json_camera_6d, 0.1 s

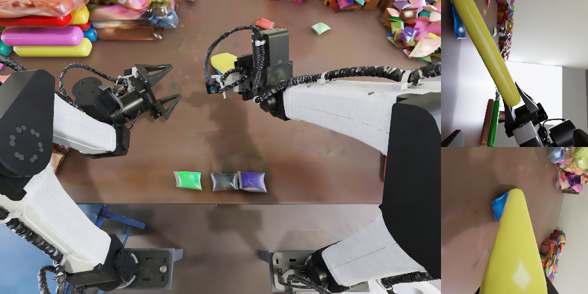R 56 -207 554, -26 -49 83, -18 -82 -54, 33. L -124 -164 526, 79 -55 27, -6 -50 -86, 93. Camera 549, 0 -42 -91
{"right": {"position": [0.056, -0.207, 0.554], "rotation": [-0.948, 0.290, -0.128, -0.178, -0.822, -0.542], "gripper": 0.033}, "left": {"position": [-0.124, -0.164, 0.526], "rotation": [-0.608, -0.670, 0.427, -0.056, -0.500, -0.864], "gripper": 0.093}}

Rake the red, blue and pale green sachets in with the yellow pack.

{"right": {"position": [0.071, -0.143, 0.551], "rotation": [-0.946, 0.299, -0.130, -0.213, -0.869, -0.447], "gripper": 0.000}, "left": {"position": [-0.124, -0.164, 0.526], "rotation": [-0.608, -0.669, 0.427, -0.057, -0.500, -0.864], "gripper": 0.094}}
